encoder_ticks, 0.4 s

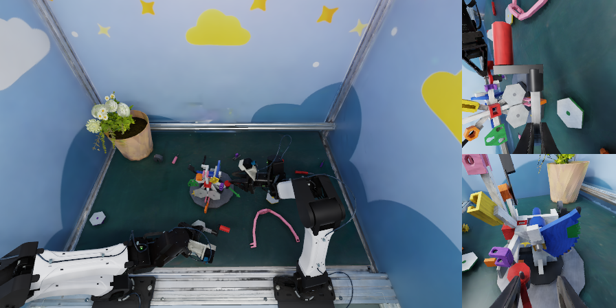R joints 12 111 51 31 -63 -23, 379 -72 121, 21 95 -22, 97 -23 -6, 35. L joints -70 60 23 -3 -25 62, 167 53 113, 64 -51 -58, -54 24 -81, 8. Camera -122 -54 889, 63 0 -77, 0 -100 0
2186,3313,2624,2399,1335,1789,35,1251,2736,2308,2015,1765,2748,8

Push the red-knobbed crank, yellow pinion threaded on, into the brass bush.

2161,3051,2489,2032,1273,1651,36,1266,2787,2270,2199,1684,2808,0
